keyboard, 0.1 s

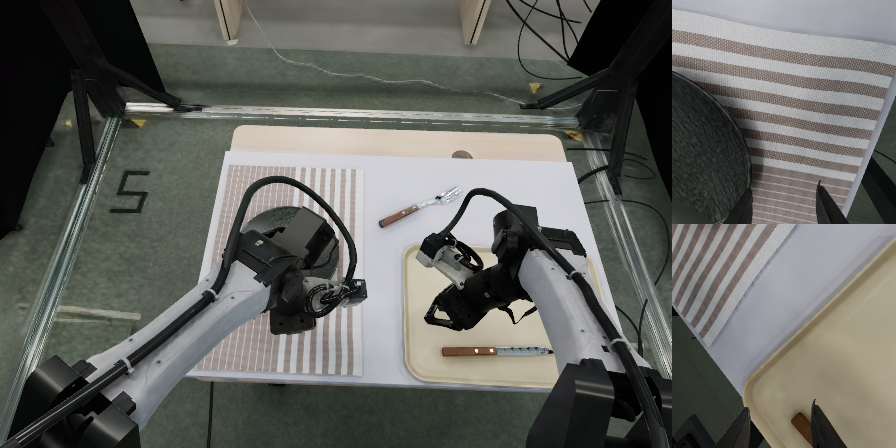R 180 710 224, -48 88 -1, 69 38 62, 37. L -50 706 224, 14 99 7, 11 6 -99, 38. Camera 798, 1 88 48, 100 -1 0

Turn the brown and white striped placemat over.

R> a12 w5 k2 e6 j3 x5 L> a15 f1 s17 k1 e1 j2 x6
